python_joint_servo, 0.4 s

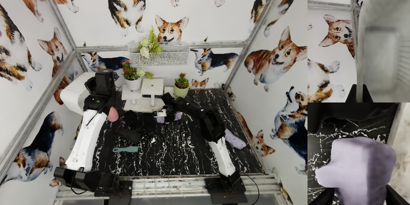R joints 31 133 110 -47 -1 -63, 445 -18 39, 26 20 -95, 96 7 28, 74. L joints -11 81 98 -39 -57 68, 368 375 455, 66 72 -20, -10 -18 -98, 6. Camera -125 72 885, 64 0 -76, -3 -100 -2
right.servo_j([0.546, 2.324, 1.912, -0.826, -0.020, -1.099])
right.gripper.move(0.074)
left.servo_j([-0.188, 1.416, 1.717, -0.684, -0.991, 1.195])
left.gripper.move(0.006)

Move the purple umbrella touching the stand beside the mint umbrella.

right.servo_j([0.544, 2.377, 1.922, -0.808, -0.024, -1.109])
right.gripper.move(0.054)
left.gripper.move(0.000)
